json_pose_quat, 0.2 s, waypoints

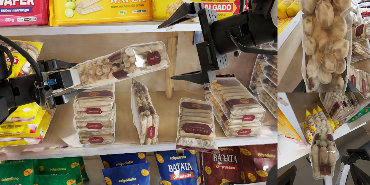R 184 -120 356, 46 77 -44, -45 -23 -87, 92. L 261 73 268, 55 -83 -9, -46 -21 -86, 50. Camera -249 -23 534, 85 -7 -52, -8 -100 0
{"right": {"position": [0.184, -0.120, 0.356], "rotation": [0.525, -0.780, 0.334, -0.071], "gripper": 0.092}, "left": {"position": [0.261, 0.073, 0.268], "rotation": [0.023, -0.388, 0.630, -0.672], "gripper": 0.050}}

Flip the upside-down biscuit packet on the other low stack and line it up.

{"right": {"position": [0.181, -0.116, 0.353], "rotation": [0.533, -0.776, 0.334, -0.052]}, "left": {"rotation": [0.024, -0.387, 0.631, -0.672], "gripper": 0.044}}
